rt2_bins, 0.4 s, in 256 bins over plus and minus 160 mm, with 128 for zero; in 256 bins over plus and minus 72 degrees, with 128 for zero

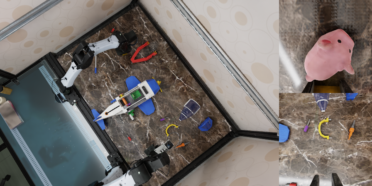R 275 -326 257, 52 5 -85, 8 -100 0, 17. L 465 306 13, 2 2 -100, 96 -27 2, 33. Camera 262 -157 1346, 9 12 -99, 81 -59 0

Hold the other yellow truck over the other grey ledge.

0 128 128 128 128 128 128 210 127 128 158 128 128 128 255
